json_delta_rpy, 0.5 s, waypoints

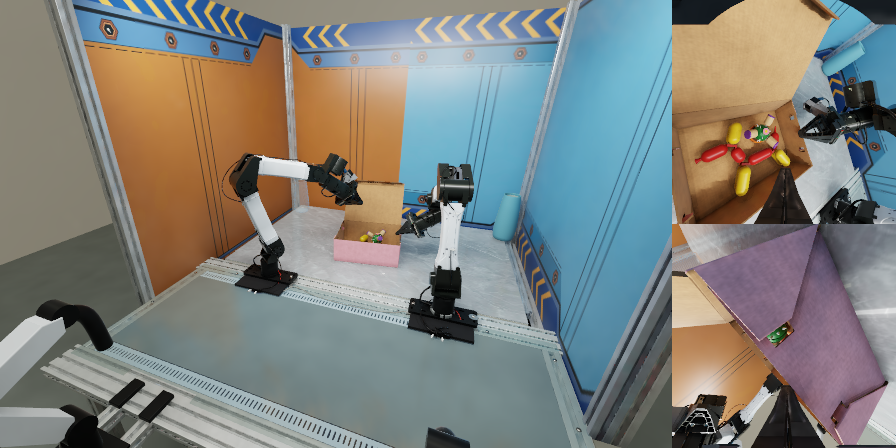R 321 -106 107, -5 83 -56, -48 -51 -71, 0. L 293 51 231, 57 -59 -58, -20 -78 59, 0. Camera -828 -270 634, 86 33 -39, 36 -93 0

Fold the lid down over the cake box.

{"right": {"position": {"x": -6.8, "y": -7.1, "z": -28.2}, "rotation": {"roll": -5.2, "pitch": 2.7, "yaw": -0.4}}, "left": {"position": {"x": -49.0, "y": 28.1, "z": -65.9}, "rotation": {"roll": 29.3, "pitch": 21.3, "yaw": -15.3}}}
